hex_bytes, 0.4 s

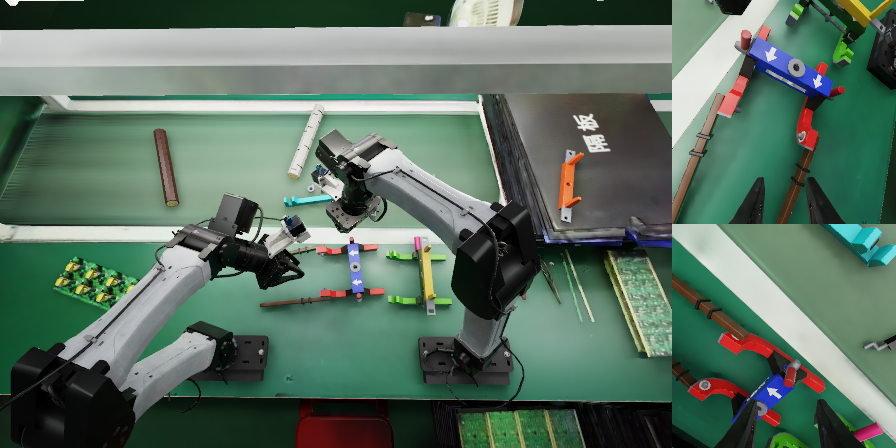R 17 655 273, -12 99 -7, 72 14 68, 44. L -97 661 167, 66 75 -2, 41 -37 -83, 31. Camera 773, -1 92 38, 100 2 0

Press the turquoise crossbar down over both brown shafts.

94E8F985E87395549087F9D379575771CAC65AFA88
